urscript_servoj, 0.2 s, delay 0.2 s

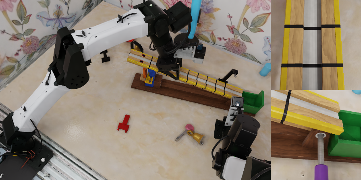R joints 11 104 36 39 2 -14, 439 -231 51, 87 13 -48, 26 -94 23, 13. L joints -28 143 144 -71 19 43, 466 -2 118, 14 -44 -89, -96 -28 -1, 50. Camera -7 -140 714, 46 30 -83, 54 -84 -1
servoj([0.1870, 1.8099, 0.6334, 0.6776, 0.0263, -0.2403]) # right
rq_move(219) # right
servoj([-0.4822, 2.4922, 2.5113, -1.2383, 0.3388, 0.7423]) # left
rq_move(119) # left

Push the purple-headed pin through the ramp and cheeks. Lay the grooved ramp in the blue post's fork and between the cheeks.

servoj([0.1892, 1.8126, 0.6145, 0.7078, 0.0400, -0.2860]) # right
rq_move(255) # right
servoj([-0.4726, 2.4922, 2.5115, -1.2555, 0.3450, 0.7514]) # left
rq_move(230) # left
